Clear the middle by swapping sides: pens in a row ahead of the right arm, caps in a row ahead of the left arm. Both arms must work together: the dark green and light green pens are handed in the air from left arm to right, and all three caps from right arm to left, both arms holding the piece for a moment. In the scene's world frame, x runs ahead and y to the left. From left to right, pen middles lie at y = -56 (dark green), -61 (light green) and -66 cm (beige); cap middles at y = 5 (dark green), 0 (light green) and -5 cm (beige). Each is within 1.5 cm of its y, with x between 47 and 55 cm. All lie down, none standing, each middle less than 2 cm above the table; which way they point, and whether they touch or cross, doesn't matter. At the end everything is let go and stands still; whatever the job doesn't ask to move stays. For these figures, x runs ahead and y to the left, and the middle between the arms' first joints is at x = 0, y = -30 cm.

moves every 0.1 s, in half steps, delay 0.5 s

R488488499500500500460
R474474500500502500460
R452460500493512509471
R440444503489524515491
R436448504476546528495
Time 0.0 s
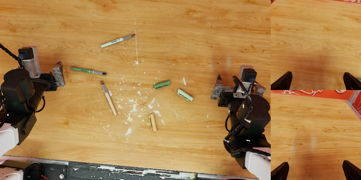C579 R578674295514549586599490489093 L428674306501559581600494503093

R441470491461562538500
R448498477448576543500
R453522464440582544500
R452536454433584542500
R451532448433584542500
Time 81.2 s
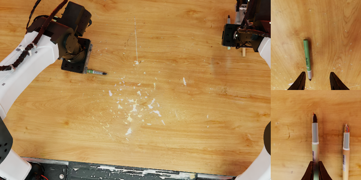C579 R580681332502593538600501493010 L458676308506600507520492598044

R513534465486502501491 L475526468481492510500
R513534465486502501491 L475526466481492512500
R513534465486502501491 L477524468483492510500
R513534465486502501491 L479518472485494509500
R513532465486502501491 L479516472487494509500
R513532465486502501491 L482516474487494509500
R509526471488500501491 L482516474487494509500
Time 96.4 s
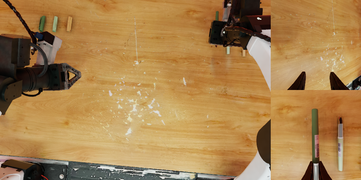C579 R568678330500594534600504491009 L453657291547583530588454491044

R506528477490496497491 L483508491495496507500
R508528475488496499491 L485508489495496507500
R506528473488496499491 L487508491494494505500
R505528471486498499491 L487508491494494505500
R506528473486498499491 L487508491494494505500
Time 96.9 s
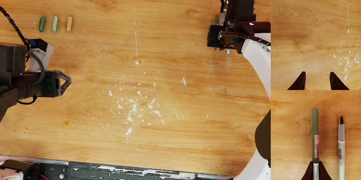C579 R569681331502593536600502491009 L448659289538587531592463491044

R505528471486498499491 L487508491494494505500
R505528471486498499491 L487508491494494505500
R505528471486498499491 L487508491494494505500
R506528473486498499491 L489506491494494505500
R505528471486498499491 L491504493496496502500
R506528473488498499491 L496502496
R506524473488498499491
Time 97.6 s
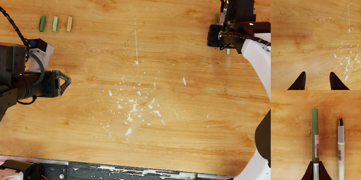C579 R569681332502593537600501491009 L447659289537587531593464491044

R506522475488498499491
R506520477490498499491
R506520477490498499491
R506518477490498499491
R506518479490498499491
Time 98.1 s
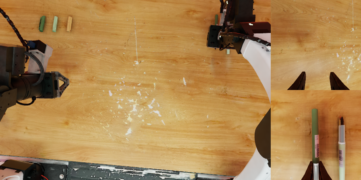C579 R569682331502593536600501491009 L446660288535589530594466493044

R506518479490498499491
R506518479490498499491
R506518479490498499491
R506518479490498499491
R504518480490498499491
R504516482492498499491
R501510486494498501491
R501506490
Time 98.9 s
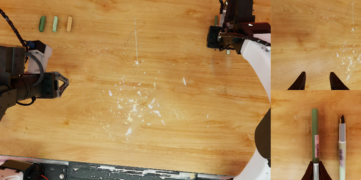C579 R569683331502594535600501491009 L446660288535589530594465493044

R501504494
R501506488
R501510484
R501510484
R500500500
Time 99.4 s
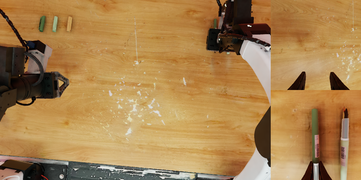C579 R569684329502594533600500492009 L446660288535589530594465494044

R500500500500500500491
hold
hold
R502500500500500500514
R502500500500500500511
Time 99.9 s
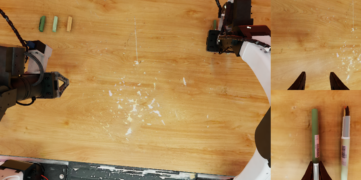C579 R569685328502594533600500493009 L446660288535589530594465494044

R500500500500500500508
hold
hold
hold
R500482500
R500464500
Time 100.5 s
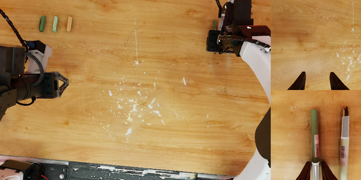C579 R569685328503594533600500493020 L446660288535589530594465494044

R500430496
R499396494
R498376478
R498362460
R496368434506500501500
R493384418506500501500
R492416412
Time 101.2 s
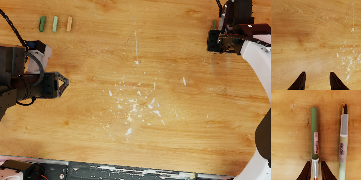C579 R569683327503595530600500493019 L446660288535589530594465494044

R489444417
R489460441
R490466455
R492470473
R494472482
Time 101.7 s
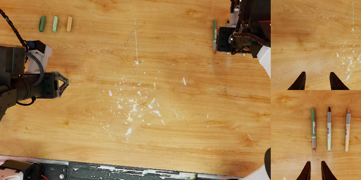C579 R569664319503595533600500493019 L446660288535589530594465494044

R493474489
R493476491
R493476491
R493474493506504501500
R495474492506504501500
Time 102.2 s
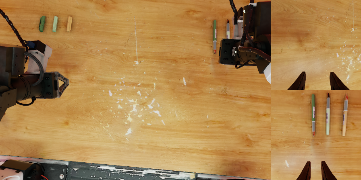C579 R569660310502595531600500494019 L446660288535589530594465494044

R495474492506504501500
R495474492506502499500
R495474492506502499500
R495474492506502501500
R493474493506502501500
R493474493506502501500
R493472493506502501500
R493472493506502501500
